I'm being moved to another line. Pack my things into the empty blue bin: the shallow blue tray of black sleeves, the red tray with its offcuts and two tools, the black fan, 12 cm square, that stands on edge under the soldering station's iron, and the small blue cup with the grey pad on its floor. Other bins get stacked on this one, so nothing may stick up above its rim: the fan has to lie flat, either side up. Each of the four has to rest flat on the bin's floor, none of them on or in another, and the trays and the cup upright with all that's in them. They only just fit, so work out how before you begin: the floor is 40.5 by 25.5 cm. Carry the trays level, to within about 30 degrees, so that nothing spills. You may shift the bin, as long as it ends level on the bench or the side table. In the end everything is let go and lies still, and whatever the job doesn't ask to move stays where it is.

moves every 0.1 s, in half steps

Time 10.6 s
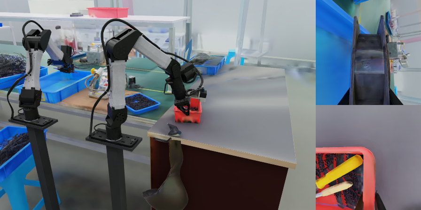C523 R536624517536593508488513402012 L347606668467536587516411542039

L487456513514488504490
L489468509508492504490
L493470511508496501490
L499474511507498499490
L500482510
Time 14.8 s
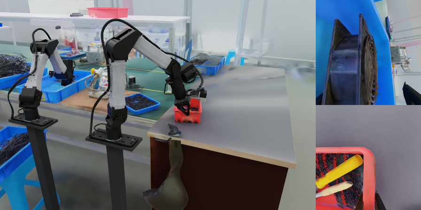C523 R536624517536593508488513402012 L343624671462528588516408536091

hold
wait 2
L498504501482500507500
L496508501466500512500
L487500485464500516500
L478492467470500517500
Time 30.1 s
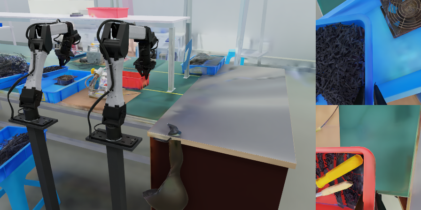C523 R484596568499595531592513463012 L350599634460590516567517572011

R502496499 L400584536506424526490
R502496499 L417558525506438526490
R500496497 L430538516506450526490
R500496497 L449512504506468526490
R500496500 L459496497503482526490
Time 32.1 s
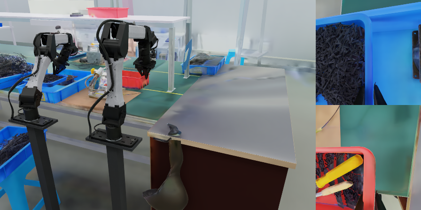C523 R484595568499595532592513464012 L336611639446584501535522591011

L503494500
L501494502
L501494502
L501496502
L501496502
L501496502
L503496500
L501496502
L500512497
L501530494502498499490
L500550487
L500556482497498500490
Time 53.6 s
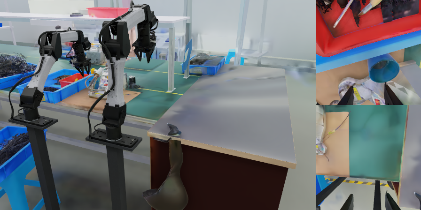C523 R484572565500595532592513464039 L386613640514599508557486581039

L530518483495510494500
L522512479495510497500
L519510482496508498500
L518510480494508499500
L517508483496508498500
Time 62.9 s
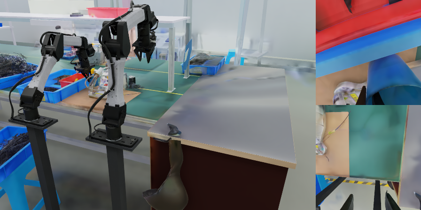C523 R484572565500595532592513464039 L391621636515599503561488578007

L473376512525496492500
L466356512530494489500
L430370519526474491500
L397394523521456491500
L367428524512436493500
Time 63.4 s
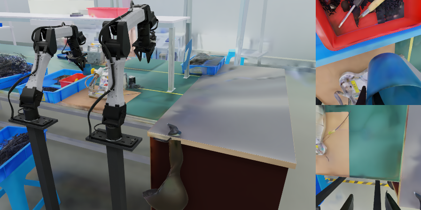C523 R484572565500595532592513464039 L380603639518597517550476583007

L354454521505426493500
L354470514498420494500
L355478513496420495500
L358486513496420495500
L362494521497422497500
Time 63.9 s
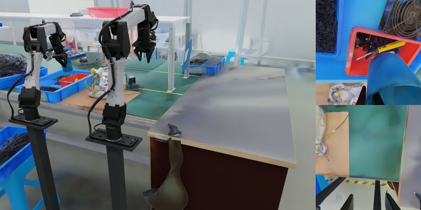C523 R484572565500595532592513464039 L351599643512597523504477597007

L374514520493428498500
L386538519487434497500
L411546514486448499500
L429540512489458499500
L455518508494472502500
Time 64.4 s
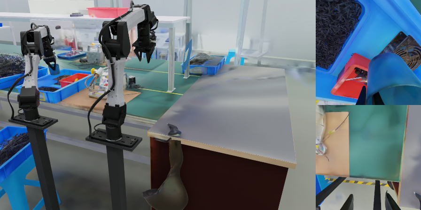C523 R484572565500595532592513464039 L333605646507598518471485595007

L473504504498482501500
L481498502500488503500
L483500501500492503500
L483500501500492503500
L483500501500492503500
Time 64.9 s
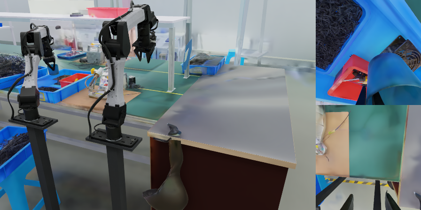C523 R484572565500595532592513464039 L332605647507598518468485593007

L486502501500494503500
L488504502
L493504501
hold
hold
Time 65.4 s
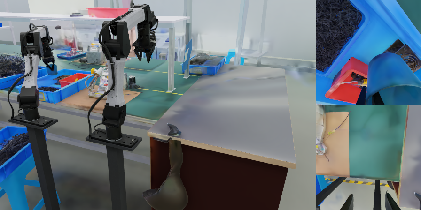C523 R484572565500595532592513464039 L330606647505598518466485593007

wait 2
L500516497497502497500
L499534496495502497500
L501558492489502493500
L504578486484504493500
L506588485481504492500
L509590485481504492500
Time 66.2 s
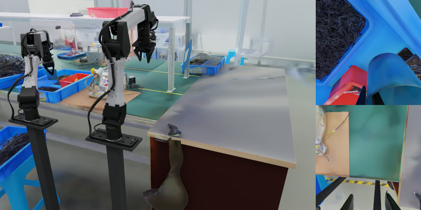C523 R484572565500595532592513464039 L329615646506599512465490593007

L510578487486504493500
L510564487491504495500
L511552488493504495500
L510546490495504494500
L511544488495504494500
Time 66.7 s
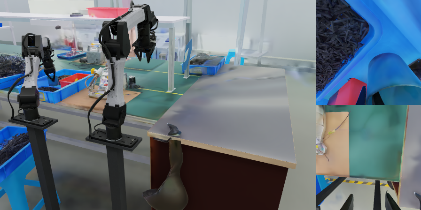C523 R484572565500595532592513464039 L329625646507599510465493593007

L510544487493504495500
L509536492493504495500
L509528498496504495500
L509520498496504495500
L508512501
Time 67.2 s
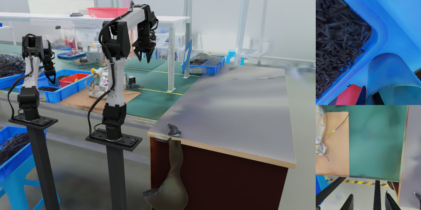C523 R484572565500595532592513464039 L329628646507599508465495593007

L508512501499504496528
L508512501499504496528
L508510501499504496513
L508506501
L507504502
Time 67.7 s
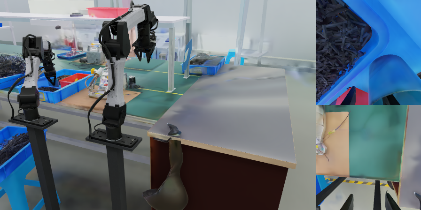C523 R484572565500595532592513464039 L329630646507599507465496594033

L506500501
L504482502502502499500
L503464500503502500500
L501440504507500502500
L499426506508500501500
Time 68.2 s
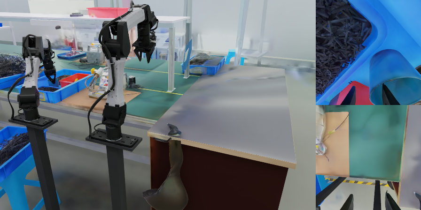C523 R484572565500595532592513464039 L330626646508599507466496594033

L501404504517500502500
L501392504524500504500
L504378483525500505540
L510362465525500505540
L515364449521500503536
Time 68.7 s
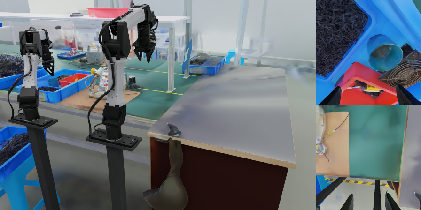C523 R484572565500595532592513464039 L330608644507598518466486593078

L520380442518500503519
L520410445511500501509
L519432451506500501500
L515458464
L512476474
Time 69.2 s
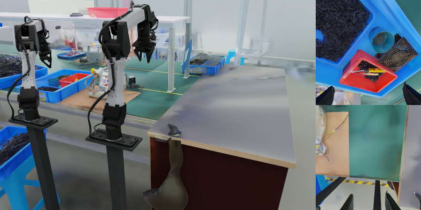C523 R484572565500595532592513464039 L332595638506597524466479592091

L510484481
L510482481
L509480482
L509480482
L507480486
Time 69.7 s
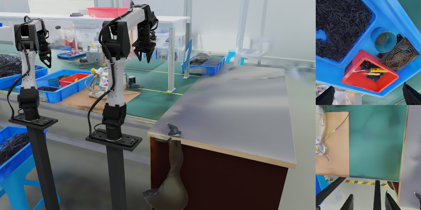C523 R484572565500595532592513464039 L332594637506597524466479592091

L505486491
L505494496
L504502499
L503504500
L503504500
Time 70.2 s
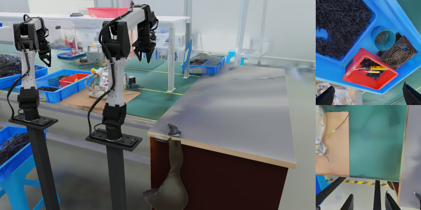C523 R484572565500595532592513464039 L333592636506597525466478592091

L501504502
L501504502
hold
hold
hold
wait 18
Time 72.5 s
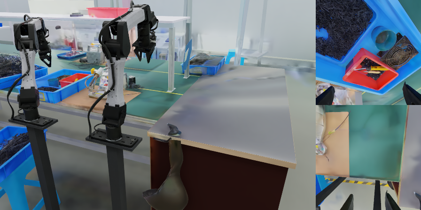C523 R484572565500595532592513464039 L333592636506597525466479592091

done
